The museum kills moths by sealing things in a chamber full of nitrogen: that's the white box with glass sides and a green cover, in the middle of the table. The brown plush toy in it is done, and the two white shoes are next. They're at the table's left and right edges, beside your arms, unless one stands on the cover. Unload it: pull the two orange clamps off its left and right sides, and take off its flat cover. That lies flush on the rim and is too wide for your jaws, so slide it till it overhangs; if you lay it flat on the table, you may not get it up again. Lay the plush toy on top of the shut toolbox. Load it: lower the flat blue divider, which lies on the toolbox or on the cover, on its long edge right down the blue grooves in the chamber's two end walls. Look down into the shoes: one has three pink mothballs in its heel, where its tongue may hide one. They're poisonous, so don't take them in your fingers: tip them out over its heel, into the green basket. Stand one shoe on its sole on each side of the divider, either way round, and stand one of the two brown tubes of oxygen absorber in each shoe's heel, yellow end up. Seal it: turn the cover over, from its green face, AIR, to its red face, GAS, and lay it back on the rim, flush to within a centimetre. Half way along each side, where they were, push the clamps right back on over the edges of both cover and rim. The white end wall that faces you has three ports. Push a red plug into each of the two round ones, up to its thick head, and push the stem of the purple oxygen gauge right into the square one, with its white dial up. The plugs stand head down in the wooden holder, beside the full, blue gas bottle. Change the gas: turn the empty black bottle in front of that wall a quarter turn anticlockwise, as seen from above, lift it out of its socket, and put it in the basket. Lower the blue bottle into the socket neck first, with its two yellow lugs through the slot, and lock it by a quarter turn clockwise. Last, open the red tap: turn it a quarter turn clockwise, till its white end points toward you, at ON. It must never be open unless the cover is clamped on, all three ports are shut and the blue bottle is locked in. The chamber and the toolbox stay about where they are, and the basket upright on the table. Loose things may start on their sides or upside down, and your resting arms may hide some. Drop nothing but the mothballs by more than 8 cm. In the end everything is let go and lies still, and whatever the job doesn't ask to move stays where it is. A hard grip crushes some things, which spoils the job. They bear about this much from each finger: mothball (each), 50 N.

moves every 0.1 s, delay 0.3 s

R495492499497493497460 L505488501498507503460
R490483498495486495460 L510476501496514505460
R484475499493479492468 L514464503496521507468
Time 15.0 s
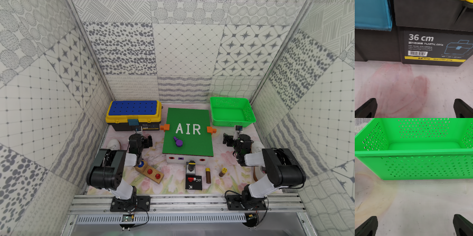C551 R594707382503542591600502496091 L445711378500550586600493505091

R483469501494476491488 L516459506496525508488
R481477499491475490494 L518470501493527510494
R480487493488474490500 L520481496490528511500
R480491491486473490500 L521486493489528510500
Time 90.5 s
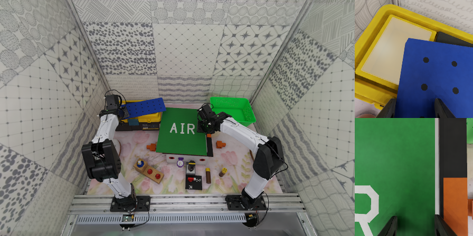C551 R541688378491589544599512495045 L414677399482573566592489538047

L500504499
L500504499
L500504499
L500504499
L500504499
L502503497498499500500
L504502496498497500500
L504502496498497500500
L505501494499496500500
L508500493499496500500
L507500493
L508500493498497500500
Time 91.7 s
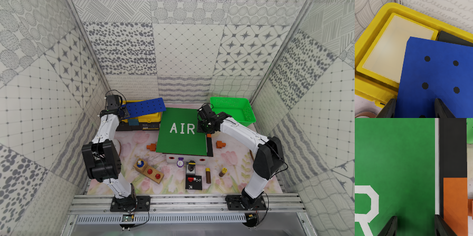C551 R541688378491589544599512495045 L414677399480573565591489541047

L508501493499497500500
L510500492499496500500
L511501492499496499500
L511500492498496499500
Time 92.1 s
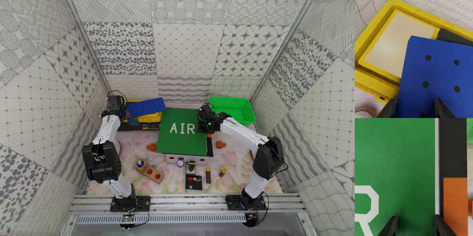C551 R541688378491589544599512495045 L415677397477573564589489544047

L511501492498496499500
L509500494499497499500
L507500495
L505500497
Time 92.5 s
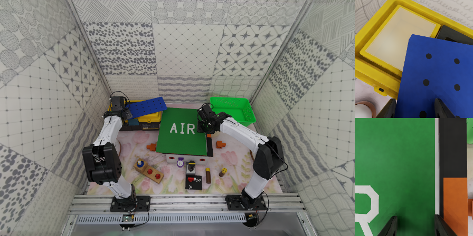C551 R541688378491589544599512495045 L417677395473573563586489549047

L505500498
L505500498
L505500498
L504500498
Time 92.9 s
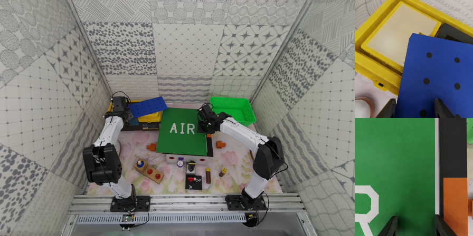C551 R541688378491589544599512495045 L418677395472573562585489551047

L504500499
L503500499
hold
hold
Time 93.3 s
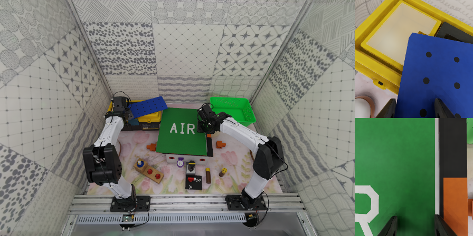C551 R541688378491589544599512495045 L418677394472573562585489551047

hold
hold
R507488499500500499505 L499489491500501500481
R514475499501501498505 L498478482500501500481
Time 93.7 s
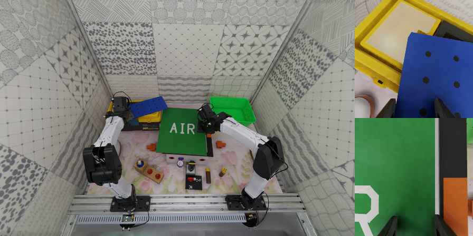C551 R541688378491589544599512495045 L419677394472574562585489551047

R520464492504498495500 L503470474505498497489
R527454487509496491500 L506462473513494495500
R529453479514493487500 L508458480521489492500
R529452473519491484500 L510456489527486490500
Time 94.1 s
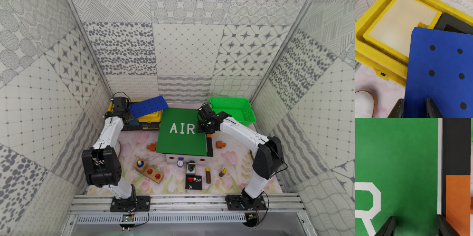C551 R540686377490590542599513497049 L421677388475577558586490550028

R529458470521490481500 L507460500530484488500
R529464473521490479500 L503463506531483487500
R529465478523491479500 L498463511533482486500
R529464480524492479500 L496461514535482486500
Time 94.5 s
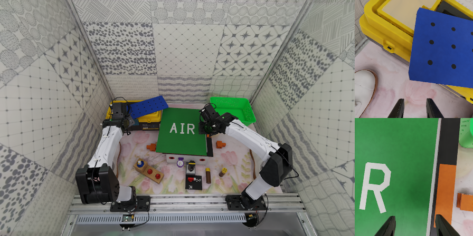C551 R542677367491587549599505511049 L427673377478574564581477554028

R530462480525492480500 L495461515536483485500
R529460481525493481500 L495459516537483485500
R530460481525493481500 L494459517537484484500
R529461481525494481500 L494458518537485484500
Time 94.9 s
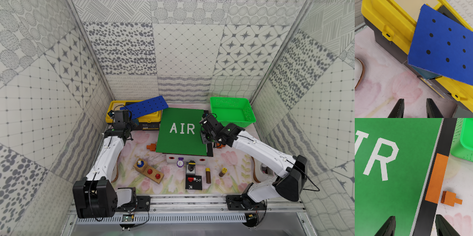C551 R543673357494580560595486528049 L430674374479566572569458558028

R530462480525494481500 L493458518538485483500
R530463480525494481500 L493457517538486482500
R531463480525495481500 L493457517538487482500
R532464480525495481500 L493455517539488481500
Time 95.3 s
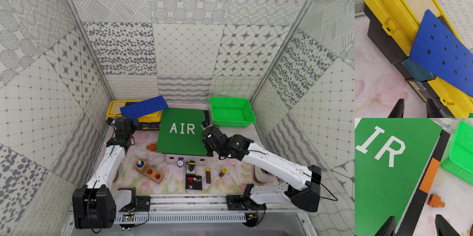C551 R545666347493569572586467539049 L431676374480555581555438556028

R533465480525496481500 L493455516539489481500
R534466480525496481500 L493455515539490480500
R534465480525497481500 L494454515539491480500
R534466481524497482500 L494454516539492480500
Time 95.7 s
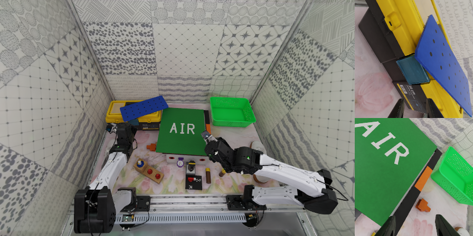C551 R545660339489557581575451545049 L432679375480545587540423549028

R533471491520501486500 L494454515534494485500
R532477502516506491500 L494459515533495484500
R529480509513509496500 L494460514534495483500
R526481509511509499500 L493467515532496485500
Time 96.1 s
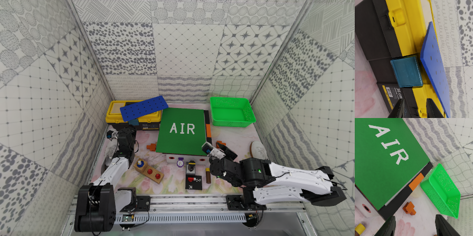C551 R547655328483545588558433546049 L432681376480531593522409536028

R523482509510508500500 L491469514528496488500
R522483509509508501500 L491463514527497492500
R519484508508507502500 L491458513526497494500
R514488506507505501500 L490460511524497495500
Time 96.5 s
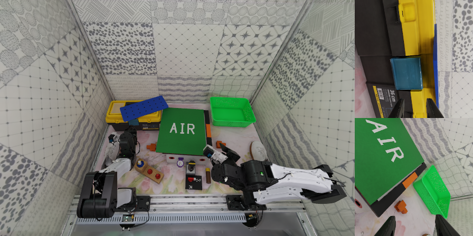C551 R549653328486542590554427542049 L432685378480523595509404525028

R509492504505504500500 L490464510522497496500
R504497503503503500500 L490467509520497496500
R501500502 L490469509519497496500
L490467507518497497500
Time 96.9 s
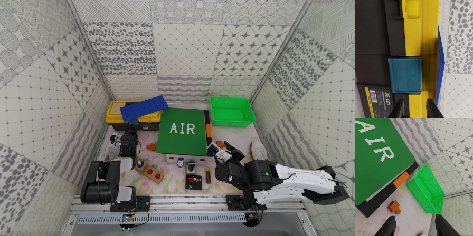C551 R554649329489535593557425535049 L432686381480515597503401516028

R498502500 L490466506518497498500
R498502499 L491465505517497499500
R498502499 L491466505516497499500
R499501499 L492467504515497499500
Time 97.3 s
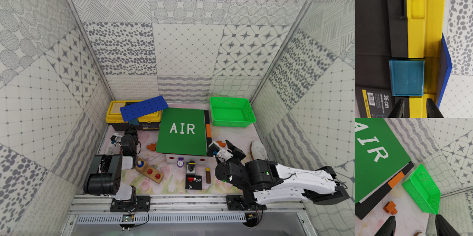C551 R554649330491534594557425533049 L432687382481513597500401513028

L492467504514497499500
L493470504513497499500
L494474503511498500500
L496477503510499500500
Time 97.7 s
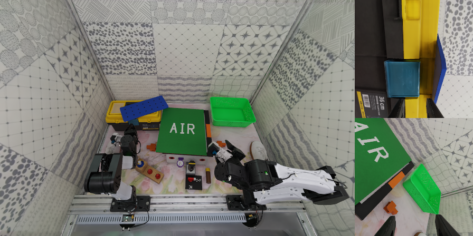C551 R554649330491534594558425532049 L431685382480509598500400509028

L498481503507499500500
L499486503505500500500
L500493501
L501498500
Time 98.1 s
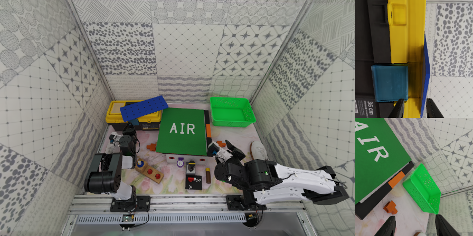C551 R554649330492534594557425532049 L429680383478501598499400501028

hold
hold
hold
hold
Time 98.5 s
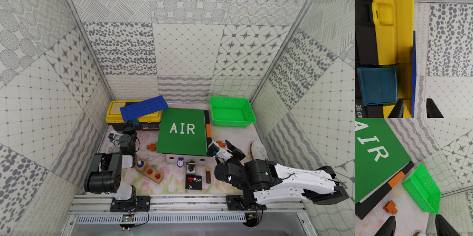C551 R554649330492534594557425533049 L429678383478499598499400499028

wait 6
L500502500499498500500
L499501501499496500500
L500501502499495500500
L501500503499495501500
L503499506500496501500
L502500508500497501500
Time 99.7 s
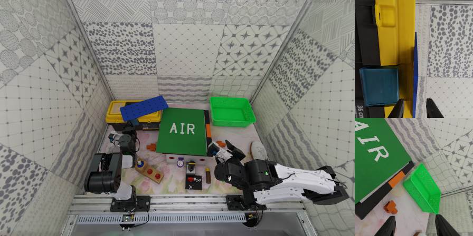C551 R554649330491534594557425533049 L429679383476500597499400500028

L500502514
L498502517
L498501518500500501500
L498500513
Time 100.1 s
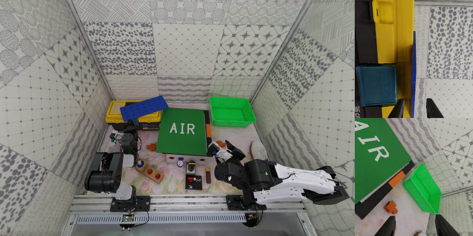C551 R554649330491534594557425533049 L430678385474500597499400500028

L498502511
L498502510
L497502511
L496502511
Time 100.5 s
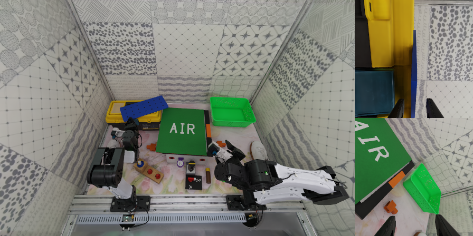C551 R554649330491534594557425533049 L430678389474500597499400499028

L497503512
L498504511499500501500
L499504508
L500504505
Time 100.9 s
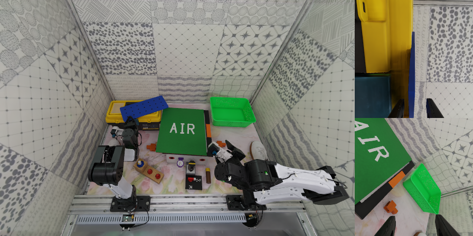C551 R554649330491534594557425533049 L429677391473499596499400499028

L500505504
L500505503
L500504503
L500503503
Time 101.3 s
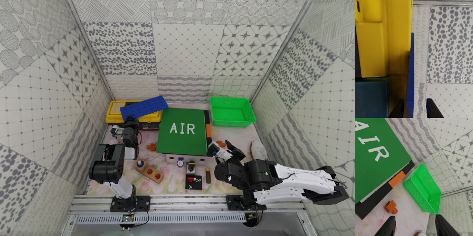C551 R554649330491534594557425533049 L429677393473499596499400498028

L500501502
hold
hold
L500501500499500500472
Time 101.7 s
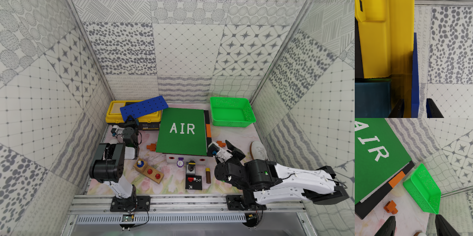C551 R554649330491534594557425533049 L429678394473499596499400499028

L500501500499500500472
L500501500500500500490
hold
hold
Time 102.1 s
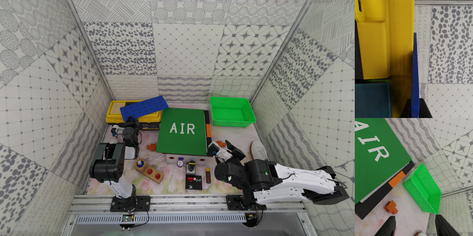C551 R554649330491534594557425533049 L429678394473500596500400500005

hold
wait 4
R488503491499496497500 L500490500
R477505481498492494500 L500480499
R475506478497491493500 L500477499
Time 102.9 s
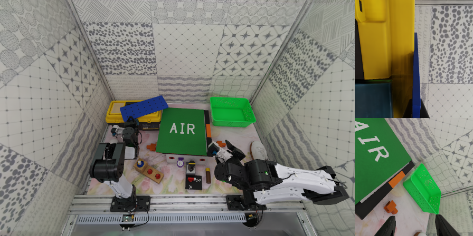C551 R554649330491534594557425533049 L429678394473500596500400500005

R474510476497491491500 L500469498
R476511475497491491500 L500462499
R480507477497492493500 L500460499504500500496
R489505486498496495500 L512457492502504500496
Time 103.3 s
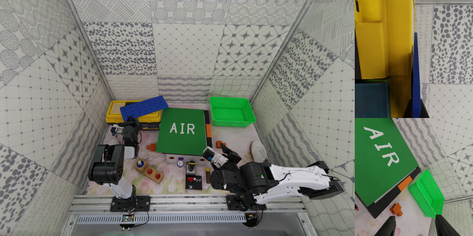C551 R547650325485537592551423539049 L429677394473503596500400503005

R499505495499499497500 L523459485500508501496
R504504499 L524465484500508501496
R503503499 L532472483499510501496
R503503499 L537481482496512502496
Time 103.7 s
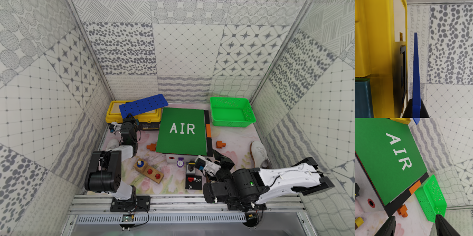C551 R540651318480540590543421545049 L430670392475506597500400506005

R503502499 L542484478494513502496
R503502499 L532483481497510502496
R502502499 L531483481497510502496
R502502500 L532485480495511502496
